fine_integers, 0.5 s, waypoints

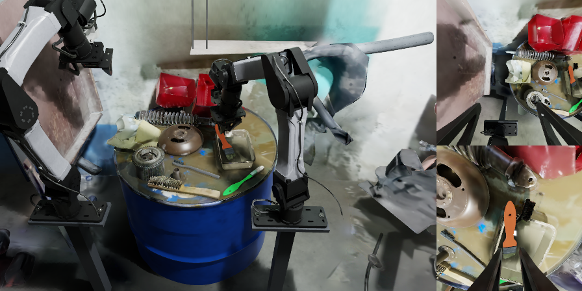R 313 -125 88, 20 11 -97, 43 -90 -1, 29. L 273 257 319, 46 0 -89, 1 -100 0, 92. Camera -614 -133 790, 77 3 -64, 3 -100 0
31259,-12459,8765,-29851,-6667,-3400,2938,27289,25723,31888,-30488,-124,-7467,9200

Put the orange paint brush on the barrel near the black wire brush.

31870,-12121,3847,-30386,-6880,-1699,3018,27290,25718,31903,-30489,-120,-7475,9200
